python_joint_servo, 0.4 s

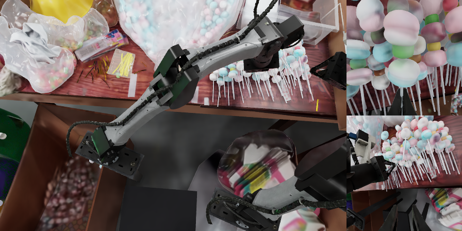R joints -15 104 105 -77 -32 -16, 391 -244 241, 34 46 -82, 16 -89 -43, 22. L joints -39 144 140 -66 -6 -61, 447 -113 97, 32 -14 -94, 34 -91 25, 3. Camera -65 -25 814, 32 14 -94, 40 -92 0
right.servo_j([-0.269, 1.814, 1.840, -1.349, -0.562, -0.273])
right.gripper.move(0.022)
left.servo_j([-0.682, 2.515, 2.445, -1.157, -0.096, -1.060])
left.gripper.move(0.003)

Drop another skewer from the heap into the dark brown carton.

left.servo_j([-0.684, 2.270, 2.136, -1.064, -0.096, -1.062])
left.gripper.move(0.002)
